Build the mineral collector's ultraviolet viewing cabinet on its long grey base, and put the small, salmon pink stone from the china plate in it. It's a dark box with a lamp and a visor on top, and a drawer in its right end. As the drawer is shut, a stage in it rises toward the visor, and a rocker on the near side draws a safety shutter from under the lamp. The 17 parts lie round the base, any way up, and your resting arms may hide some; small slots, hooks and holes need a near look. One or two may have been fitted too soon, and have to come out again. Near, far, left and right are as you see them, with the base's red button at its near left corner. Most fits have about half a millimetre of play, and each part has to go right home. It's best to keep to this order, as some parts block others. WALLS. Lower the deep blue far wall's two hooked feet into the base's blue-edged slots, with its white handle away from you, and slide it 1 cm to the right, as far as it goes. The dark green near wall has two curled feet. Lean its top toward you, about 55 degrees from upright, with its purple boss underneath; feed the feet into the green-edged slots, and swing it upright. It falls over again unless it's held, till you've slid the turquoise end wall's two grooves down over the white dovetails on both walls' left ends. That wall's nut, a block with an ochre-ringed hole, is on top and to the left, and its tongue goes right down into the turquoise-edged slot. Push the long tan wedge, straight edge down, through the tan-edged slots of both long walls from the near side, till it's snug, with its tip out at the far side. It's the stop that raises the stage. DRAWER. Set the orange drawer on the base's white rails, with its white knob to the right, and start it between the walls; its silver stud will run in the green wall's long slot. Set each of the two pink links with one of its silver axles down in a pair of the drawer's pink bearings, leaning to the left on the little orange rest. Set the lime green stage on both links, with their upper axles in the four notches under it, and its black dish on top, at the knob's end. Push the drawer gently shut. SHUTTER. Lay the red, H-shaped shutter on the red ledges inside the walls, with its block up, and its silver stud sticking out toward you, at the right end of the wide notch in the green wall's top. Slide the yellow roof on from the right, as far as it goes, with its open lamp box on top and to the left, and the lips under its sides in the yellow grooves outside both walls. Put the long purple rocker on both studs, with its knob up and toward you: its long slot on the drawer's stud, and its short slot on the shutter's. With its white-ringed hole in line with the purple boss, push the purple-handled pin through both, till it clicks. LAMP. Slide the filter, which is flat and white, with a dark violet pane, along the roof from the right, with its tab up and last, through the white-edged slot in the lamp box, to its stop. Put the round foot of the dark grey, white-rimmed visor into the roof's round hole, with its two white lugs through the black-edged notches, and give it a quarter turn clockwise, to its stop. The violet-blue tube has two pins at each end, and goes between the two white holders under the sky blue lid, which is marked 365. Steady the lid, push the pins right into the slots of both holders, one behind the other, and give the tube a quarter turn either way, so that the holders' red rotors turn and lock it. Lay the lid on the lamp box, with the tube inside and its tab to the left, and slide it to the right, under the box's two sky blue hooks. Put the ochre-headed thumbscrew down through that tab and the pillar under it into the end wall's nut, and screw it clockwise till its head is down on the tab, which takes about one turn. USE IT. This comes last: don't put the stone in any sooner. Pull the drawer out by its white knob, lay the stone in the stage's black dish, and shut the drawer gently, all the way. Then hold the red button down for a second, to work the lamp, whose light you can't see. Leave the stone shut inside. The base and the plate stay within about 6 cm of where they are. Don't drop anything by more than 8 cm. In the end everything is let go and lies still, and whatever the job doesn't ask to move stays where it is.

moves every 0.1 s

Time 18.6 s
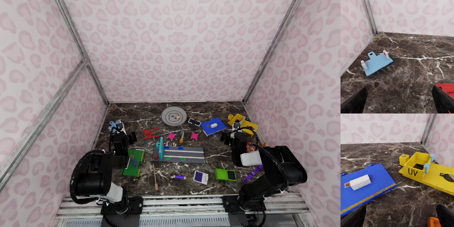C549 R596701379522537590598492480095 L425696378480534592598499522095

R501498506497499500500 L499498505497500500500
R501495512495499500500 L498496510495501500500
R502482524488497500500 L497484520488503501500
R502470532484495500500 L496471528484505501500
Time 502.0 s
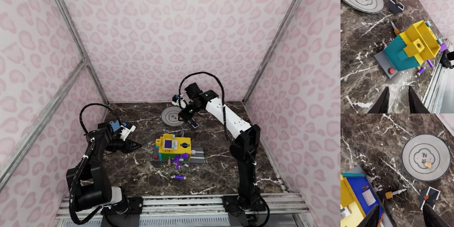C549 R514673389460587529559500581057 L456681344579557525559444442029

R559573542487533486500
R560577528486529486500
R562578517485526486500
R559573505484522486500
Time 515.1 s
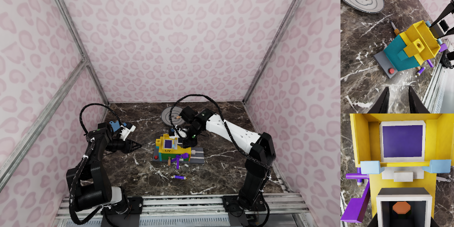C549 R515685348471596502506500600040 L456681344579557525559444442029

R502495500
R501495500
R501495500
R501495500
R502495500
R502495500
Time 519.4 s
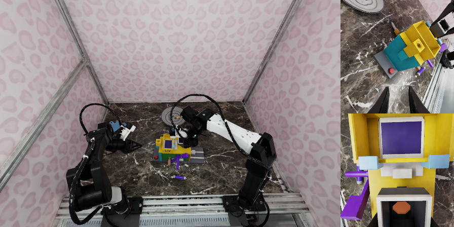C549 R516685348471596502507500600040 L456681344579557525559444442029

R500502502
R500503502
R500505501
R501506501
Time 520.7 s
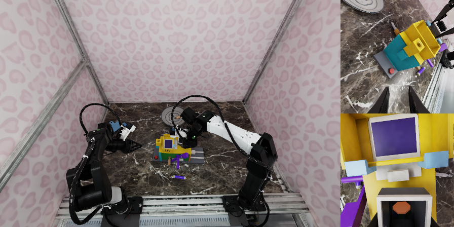C549 R517687348472596505519501598040 L456681344579557525559444442029

R501501506499542499490
R502501507499547500490
R503501506499548500490
R503501505500548500490
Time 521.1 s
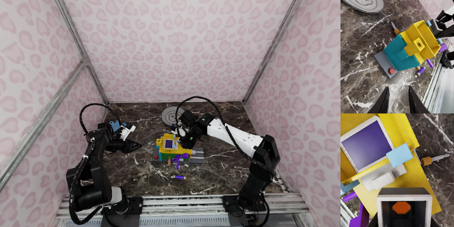C549 R517687349476596513551501586040 L456681344579557525559444442029

R503501504500547500490
R504502503500547500490
R504502502500546500490
R505502501500546500490
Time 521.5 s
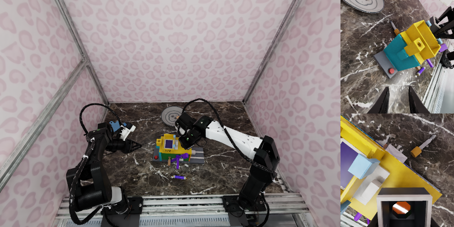C549 R518687349484596522585502552040 L456681344579557525559444442029

R506502501500546499490
R504502501500545499490
R503502502499544499490
R501502503499537499490
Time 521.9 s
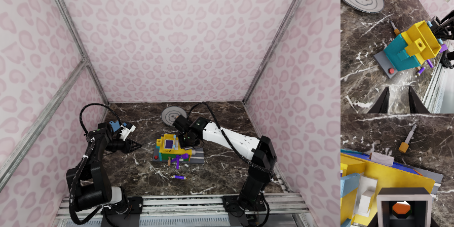C549 R518687349493596527599502517040 L456681344579557525559444442029

R499501503500530499490
R499501502500522499490
R498501502500518499490
R497501502500514499490
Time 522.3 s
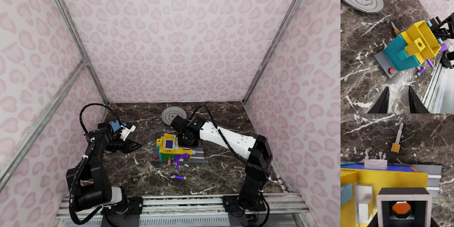C549 R519687349498596527600502499040 L456681344579557525559444442029

R496501503500511499490
R496501503501508499490
R496501503501505499490
R496501503501504499490
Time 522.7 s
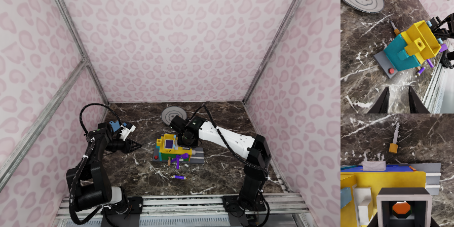C549 R519687349500596527600502492040 L456681344579557525559444442029

R495501503501503499490
R496501502
R497501502
R497501502
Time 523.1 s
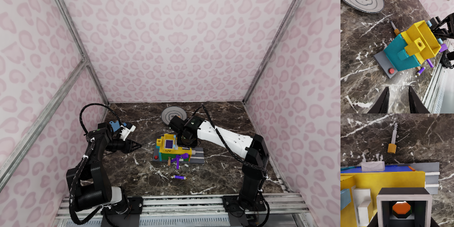C549 R519687349502596527600500490040 L456681344579557525559444442029

R497501502
R497501502
R497501502
R497501502
R497501502
R497501502
R497501502
R497501502
R499500501
R500500501500500500490
R500500501500500500514
R500500501500500500509
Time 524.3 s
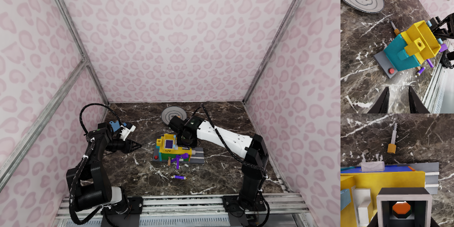C549 R518687350502596528599501489045 L456681344579557525559444442029

R500500500500500500508
R505499497499497498500
R506499496498496497500
R506499496498496497500
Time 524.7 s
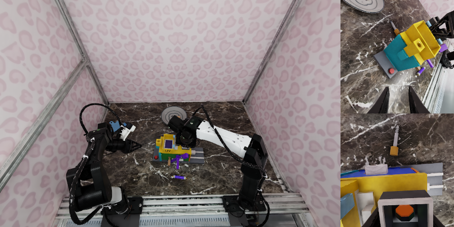C549 R517687350501596528599503487048 L456681344579557525559444442029

R506499496499496497500
R505499496499497498500
R505499497
R505499497
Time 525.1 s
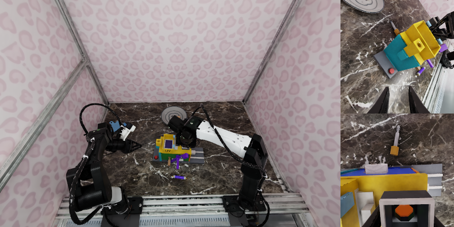C549 R517687350501596528599502489048 L456681344579557525559444442029

R504499497
R504499497
R503499498
R502499499
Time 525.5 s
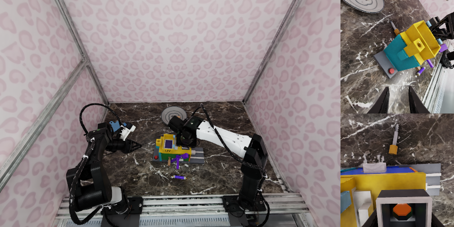C549 R518687350502596528599500490048 L456681344579557525559444442029

R502499499
hold
hold
hold
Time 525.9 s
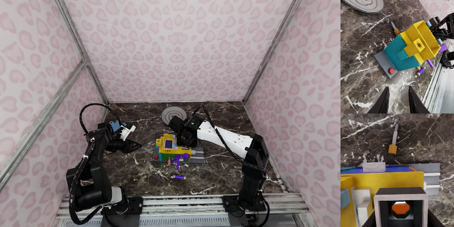C549 R518687349502596528599501490048 L456681344579557525559444442029

hold
hold
R508493492497501496505 L502493488489498499540
R516485483494502492505 L504486476479497497540
R514471479494501493500 L500477481471492509540
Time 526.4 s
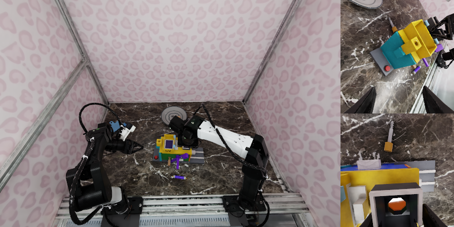C549 R521685347505597525599497489053 L457679342579558521559438449073

R508460479496499496500 L495471490468487522526
R494457481493486505500 L507486492469488535517
R482459484490474514500 L520507487469489541500
R504465493488467523500 L526530479472486545500
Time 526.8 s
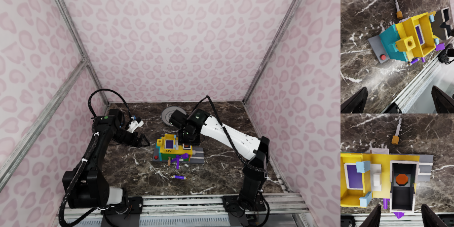C549 R518672343496598519600504502053 L465673339558581504576448462094

R529472501488464530500 L521536480479481549500
R555476507498465536500 L517531489494475548500
R557475508510463542500 L517523498508472546500
R549485501525464543500 L522511503523470538500
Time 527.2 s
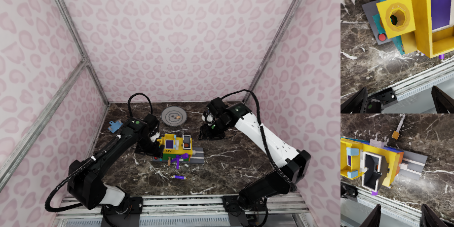C549 R540667345468594509594530517053 L475681329521598495593478471094

R542492499537466542500 L528502507534470531500
R536509491542473534500 L538491507544470517500
R532516489545480528500 L545482505550471506500
R522521488540487520500 L565475493551475486500
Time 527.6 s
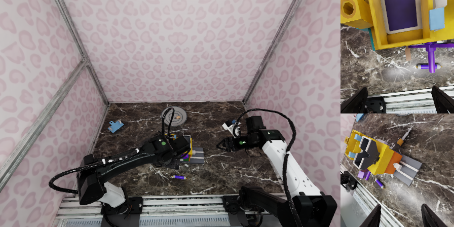C549 R562675338436571529575550543053 L492682321496595532598510483094

R516522488534492515500 L583472483549481470500
R507514493524495510500 L579499471537491468500
R503509496517497507500 L569528465525499473500
R499499502512496505500 L535556481516499487500
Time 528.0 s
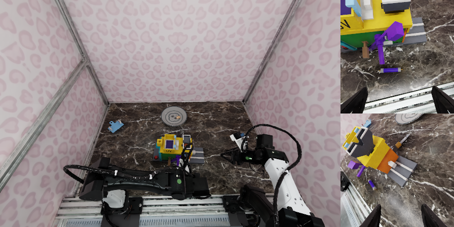C549 R567684333432560542572546551053 L514687305517580557598493481094

R497495504509496504500 L512567498511496495500
R496492506506496504500 L496557510509494499500
R496493505505497504500 L490546512508495500500
R496494505504497504500 L490529511508496501500
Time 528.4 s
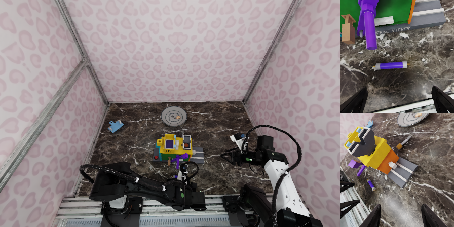C549 R566683333431558543571545554053 L511707304513579559598498482094

R496494504503497504500 L490519511508497501500
R497496504502498503500 L495508511508497500500
R498497502 L496502510507497500500
R499498502 L498499510507497500500
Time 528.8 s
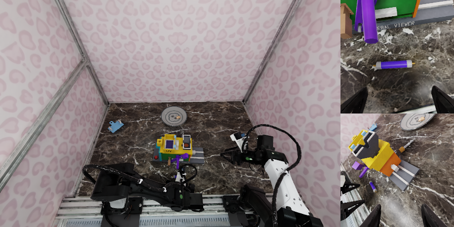C549 R566682334428555543569545557053 L510710304513579560598498482094

L497499510507497500500
L497499510507498500500
L497499510507498500500
L497500509506498501500
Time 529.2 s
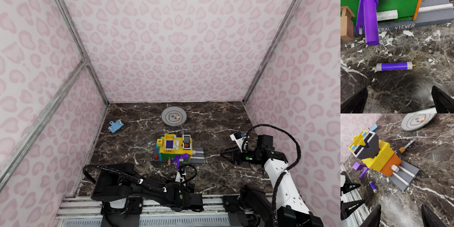C549 R566682334428554543568545557053 L510710305513577562598498482094

L497499507505498501500
L498499505503499501500
L499498503
hold
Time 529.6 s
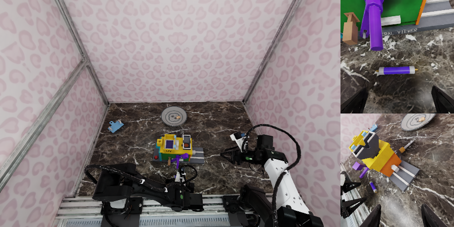C549 R566682334428554543568546557053 L509710307511575565599499484094

hold
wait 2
L508504505500501497500
L516508510501503494500
L515508510501503494500
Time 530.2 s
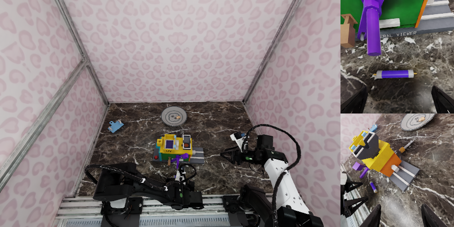C549 R566682334428554543568546557053 L510711308513575565599497484094

L509512509501502498500
L505512508
L501514509501501501500
L499512508501501502500
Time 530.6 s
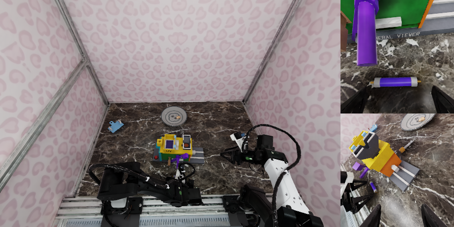C549 R566682334428554543568546557053 L510715312512574566599497485094

L501509506
L503507506
L502507506500501501500
L502506504
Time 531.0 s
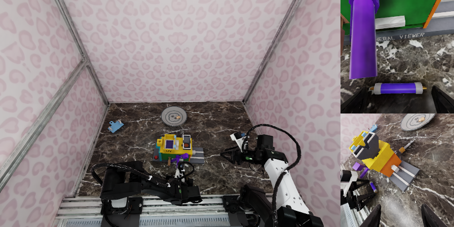C549 R566682334428554543569546557053 L510718314511574566599498485094

L501506503
L500506502500501501500
L499507503
L500506502
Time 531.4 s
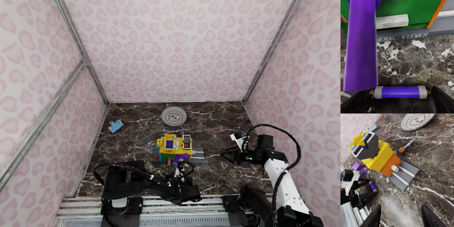C549 R566682334428555543569546557053 L509719315510574566599499486094

L501504501
L502502499
L502502499
L502502499
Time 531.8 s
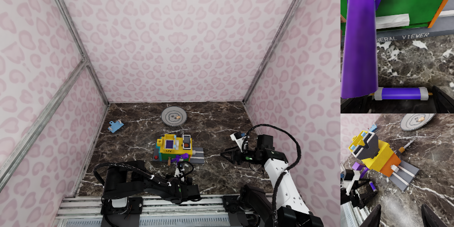C549 R566682334428555543569546556053 L509719315510574567599499486094

L501502499
hold
hold
hold
